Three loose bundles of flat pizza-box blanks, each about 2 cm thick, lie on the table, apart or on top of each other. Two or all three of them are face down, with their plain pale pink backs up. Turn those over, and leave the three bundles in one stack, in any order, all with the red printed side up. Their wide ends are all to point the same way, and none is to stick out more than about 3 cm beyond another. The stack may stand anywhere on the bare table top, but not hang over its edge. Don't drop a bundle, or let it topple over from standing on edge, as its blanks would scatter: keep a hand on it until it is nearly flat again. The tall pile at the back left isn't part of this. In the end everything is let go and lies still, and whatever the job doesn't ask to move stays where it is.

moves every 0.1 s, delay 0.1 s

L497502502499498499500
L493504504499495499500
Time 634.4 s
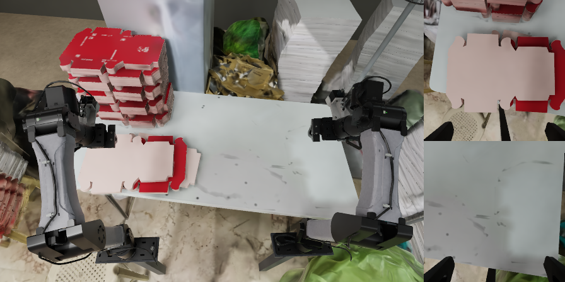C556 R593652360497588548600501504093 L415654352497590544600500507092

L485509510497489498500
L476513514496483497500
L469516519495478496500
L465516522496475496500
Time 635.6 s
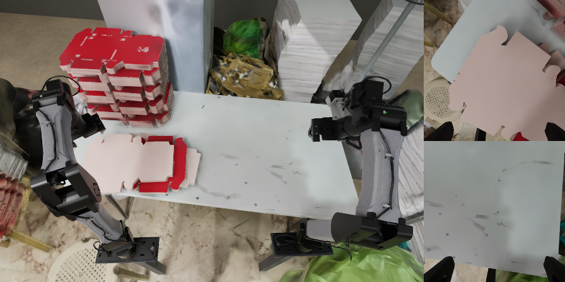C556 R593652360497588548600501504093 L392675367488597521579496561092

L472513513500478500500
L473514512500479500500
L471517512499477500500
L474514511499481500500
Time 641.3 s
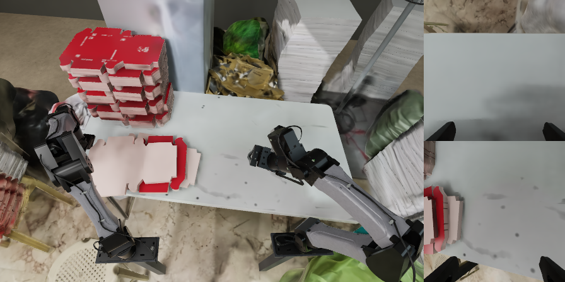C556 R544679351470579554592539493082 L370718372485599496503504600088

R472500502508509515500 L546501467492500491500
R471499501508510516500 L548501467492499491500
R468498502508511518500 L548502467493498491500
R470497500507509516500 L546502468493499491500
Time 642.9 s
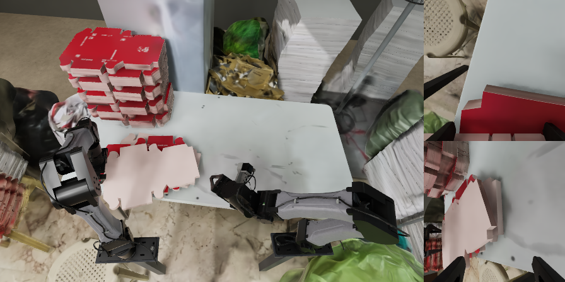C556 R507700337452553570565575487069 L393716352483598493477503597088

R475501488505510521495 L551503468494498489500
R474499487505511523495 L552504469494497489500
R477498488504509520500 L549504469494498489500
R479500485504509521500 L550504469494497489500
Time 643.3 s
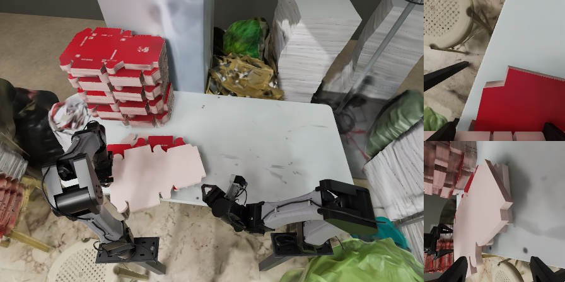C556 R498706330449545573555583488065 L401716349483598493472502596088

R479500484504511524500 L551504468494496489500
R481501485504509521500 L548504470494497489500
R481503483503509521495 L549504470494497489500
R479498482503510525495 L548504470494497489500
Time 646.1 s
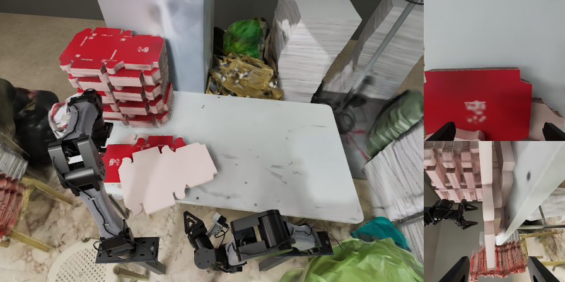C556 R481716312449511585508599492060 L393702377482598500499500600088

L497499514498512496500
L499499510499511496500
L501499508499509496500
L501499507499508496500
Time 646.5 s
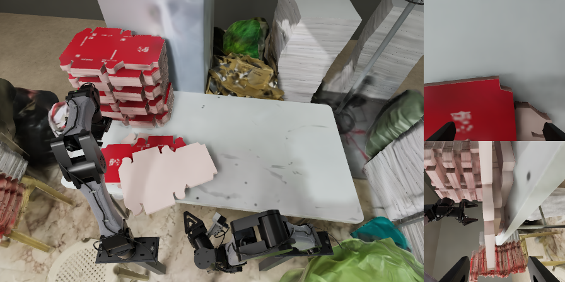C556 R481716312449511585508599492060 L390702384482598501508501600088

L501499507499507496500
L502500506500506496500
L502500506500506496500
L502500506500506496500
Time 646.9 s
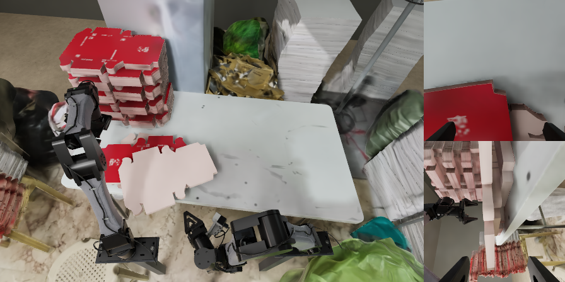C556 R481716312449511585508599492060 L388701386482598501512501599088

L503500505500505496500
L504501502500504496500
L506501500500504496500
L506500500500503496500
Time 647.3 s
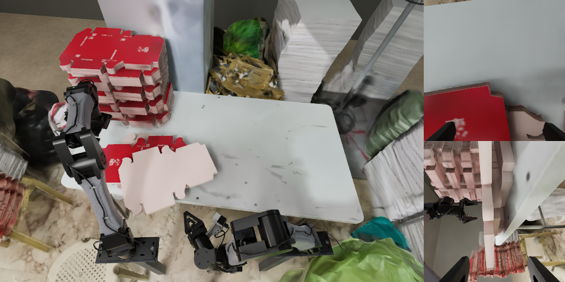C556 R481716312449511585508599492060 L388701388482598501514502599088

L505500500500503496500
L505500500501503496500
L504501500501502497500
L503501500
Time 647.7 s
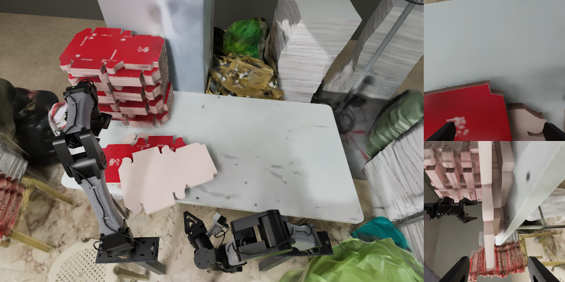C556 R481716312449511585508599492060 L388701388485599501516501599088

L503501500
hold
hold
hold
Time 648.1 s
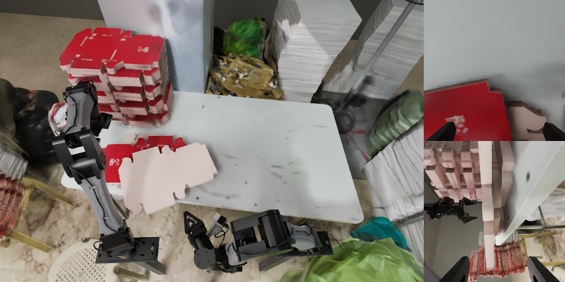C556 R481716312449511585508599492060 L389701388486599501517501599088

hold
L500498501
L499497502
L499497502
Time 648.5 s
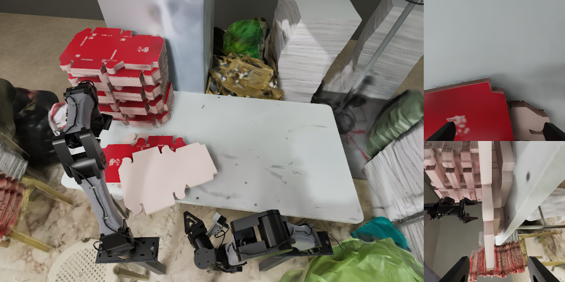C556 R481716312449511585508599492060 L389702387487599500517502599088

R495500502500501501495 L499497502
R490499504501502501495 L499497502
R481499507501505501494 L499497502
R477499512502507500500 L499497502
R475499516503509498500 L499497502
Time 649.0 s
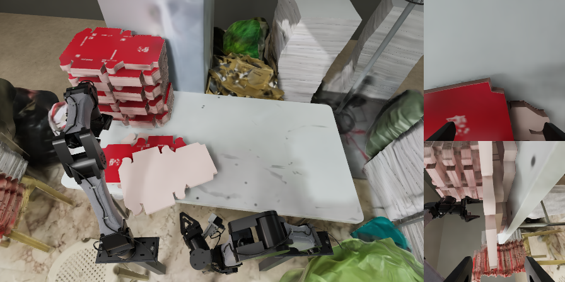C556 R474715311449510585504600491053 L389702387487599500517502599088

R478501521504510497500 L499497502
R484503526504509495500 L499497502
R488504529504508495500 L499497502
R491504533503506494500 L499498501
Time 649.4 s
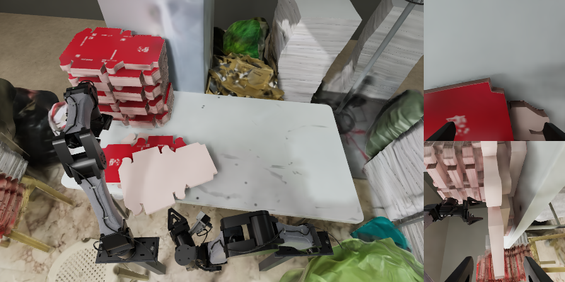C556 R467714316454508588501600492053 L389702387487599500517502599088

R490504535503504495500 L499497501
R489504534502502495500 L500498501
R487504532502500496500 L500498500
R489504523501499496494 L500498500
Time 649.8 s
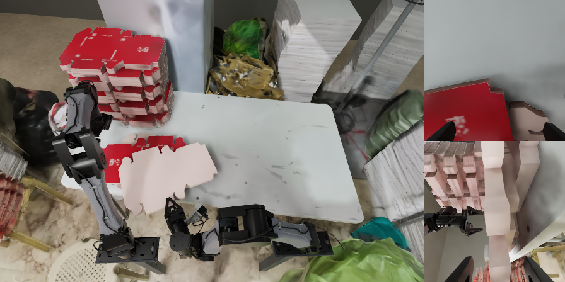C556 R464715327460507591502600493053 L389702387486599501517501599088

R491504516501498496494 L500498500
R495504508501498496493 L500498500
R497504506501499497495 L500498500
R499505504501499497500 L499498499
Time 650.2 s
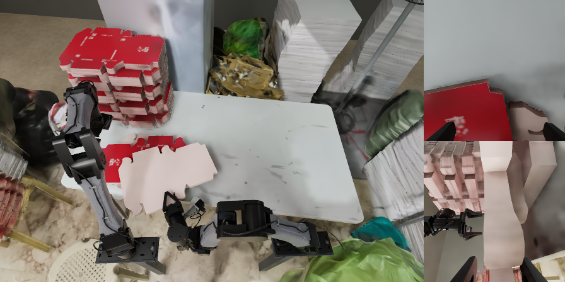C556 R462715331459507591503600493043 L389702388486599501517501599088

R499504504501500497500
R500504504501500497500
R500504505501500497500
R500503504501500498491
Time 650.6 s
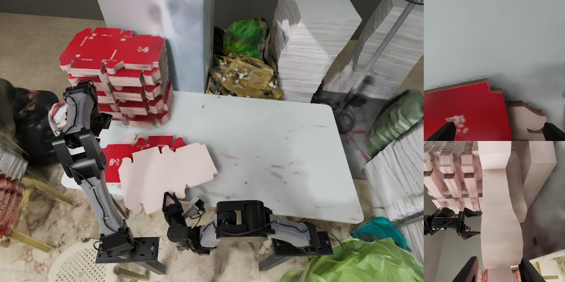C556 R462715331459508591504600494043 L389701388486599502517501599088

R500502502501500498491
R500499502500500499476
R500498502500500500480
R500498501500500500481
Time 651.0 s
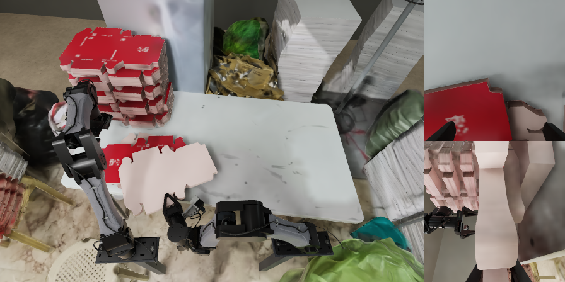C556 R461715331459507591503600494018 L389701388486599502517501599088

R501501501500500498488
R501501501500500498483
R501500501500500498483
R500495501499500498483
R500491502498500497490
R500479504494500495490
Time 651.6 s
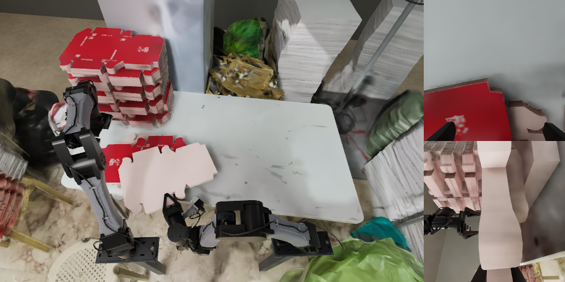C556 R461715331459507591503600494018 L389701388486599502517501599088

R499467505490500493490
R503454509488499490490
R506447512488497489490
R513437515489496487490
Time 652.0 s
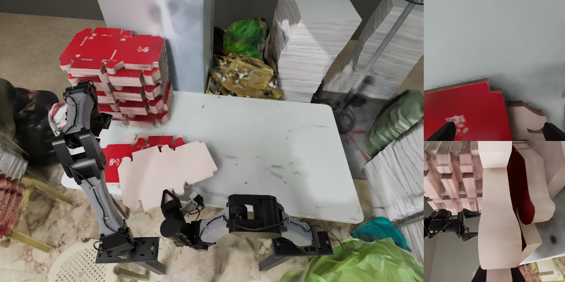C556 R461707332459518589509598485017 L389701388486599502517501599088

R519430517490495487490
R521433514493497489490
R521438510496498491490
R515454505500500495490
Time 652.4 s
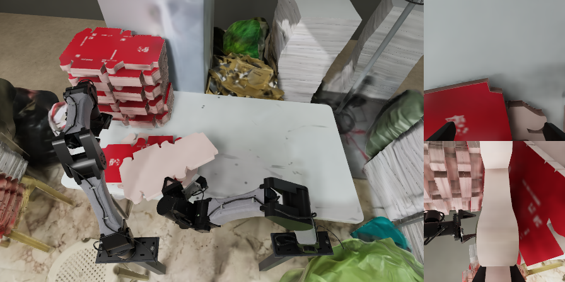C556 R465692339456537582525592471017 L389701388486599502517501599088

R511464502502502499490
R509469502504503501490
R508469502504503503490
R507469502505503503490
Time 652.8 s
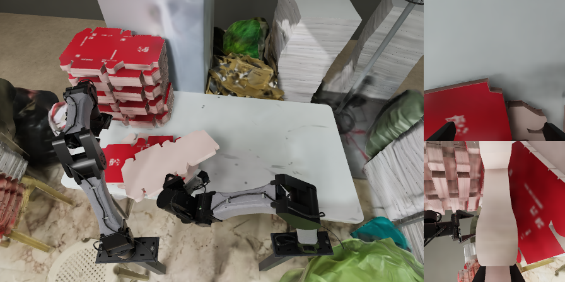C556 R466690339457540581527591470017 L389701388486599502517501599088

R507469502505503503490
R506470502505503503490
R505474503505503503490
R502477503504503505490
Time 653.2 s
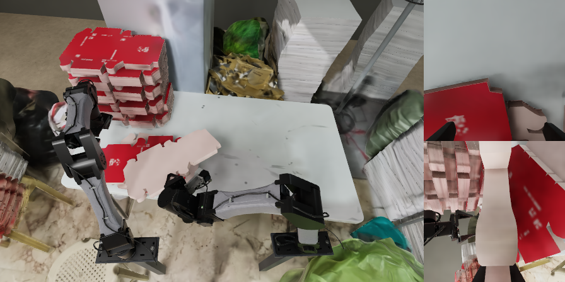C556 R468688338458542580531590470017 L389701388486599502517501599088

R499479503504504506490
R498480503504504507490
R498481504503504507490
R497482505503504508490
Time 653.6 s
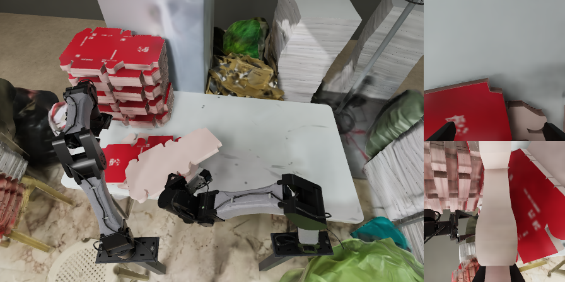C556 R469687338458542581533590471017 L389701388486599502517501599088

R497483505502503508490
R496483504501503509490
R495484503500502509490
R494485502500501509490
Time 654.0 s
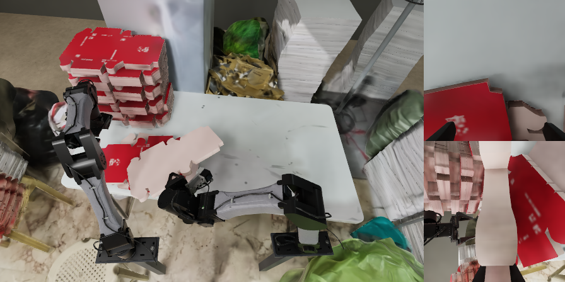C556 R469686338461540583534590473017 L389701388486599502517501599088

R494487501500501509490
R495490501499501508490
R496492501499500506490
R498494501499500504490
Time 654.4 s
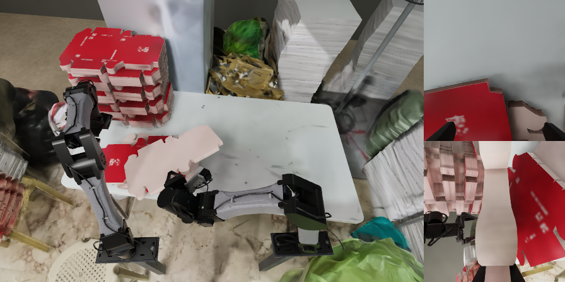C556 R468684339459538583529592473017 L389701388486599502517501599088

R499496500
R499498499
hold
hold
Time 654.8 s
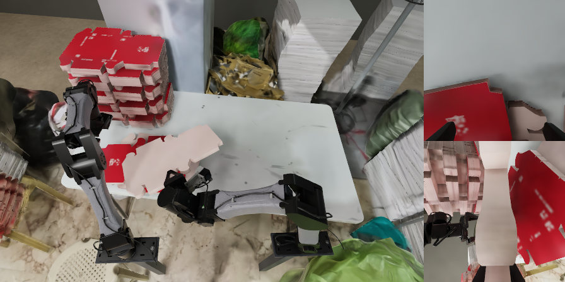C556 R468683339459537583527592473017 L389701388486599502517501599088

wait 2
R504497502499497498490
R508492505499495496490
R517484508498490492490
R526481512498487487490
R527491510498487484490
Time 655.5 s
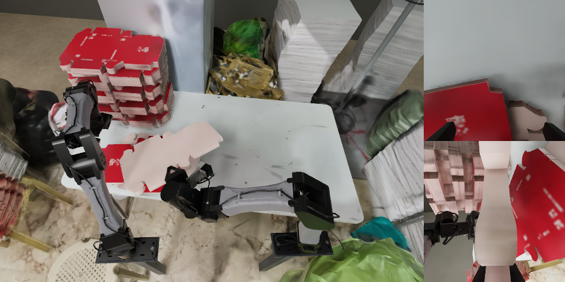C556 R471673342454536581524593472017 L389701388486599502517501599088

R529500508498484480490
R528510505496480476490
R522520499494478474490
R523518497493476474490
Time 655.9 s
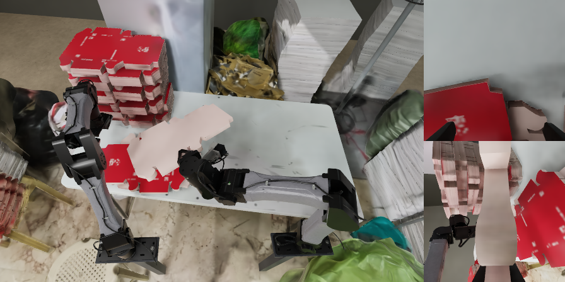C556 R482662349452540578534591474017 L389701388486599502517501599088

R524513496493474476490
R518508493493475480490
R519497493494475483490
R519487494495474485490
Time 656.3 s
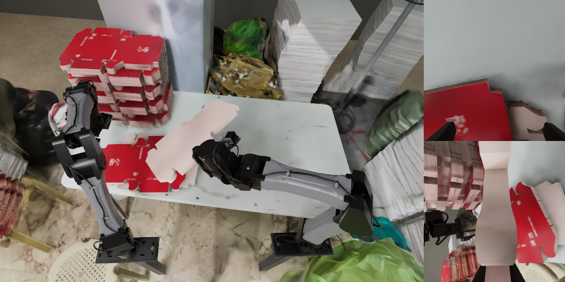C556 R491664351452554569553581474017 L389701388486599502517501599088

R514485492495475488490
R518484492495475488490
R520486492495474486490
R515494490495475487490
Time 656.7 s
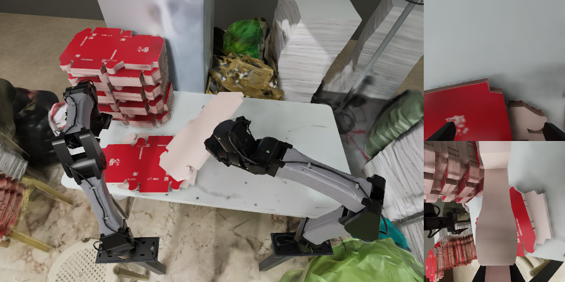C556 R501656354450561561565573480017 L389701388486599502517501599088

R518496490495474485490
R521498489495472484490
R511501487495475487490
R512502489496474486490
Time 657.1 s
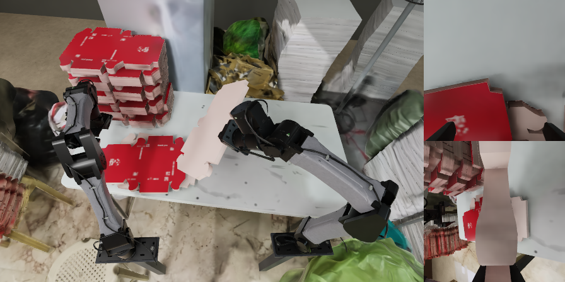C556 R512650356452569554577562488017 L389701388486599502517501599088

R514504492496473485490
R516506494496470482490
R517509498496470480490
R514517502496471478490
